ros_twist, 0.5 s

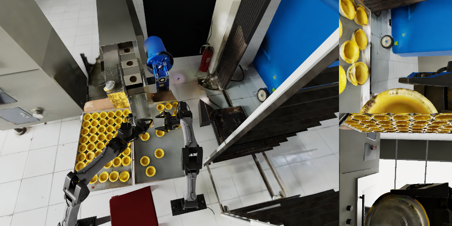R 475 -215 204, 19 92 -33, -98 18 -6, 76. L 479 -167 213, 54 -79 -29, -2 -36 93, 60. Camera 45 -217 1062, 49 -9 -87, -18 -98 0

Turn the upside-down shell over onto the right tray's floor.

right_twist: {linear: {x: 0.000, y: -0.019, z: -0.002}, angular: {x: 0.00, y: 0.00, z: -0.03}}
right_gripper: {position: 0.076}
left_twist: {linear: {x: 0.000, y: 0.000, z: -0.006}, angular: {x: 0.01, y: 0.01, z: 0.00}}
left_gripper: {position: 0.058}
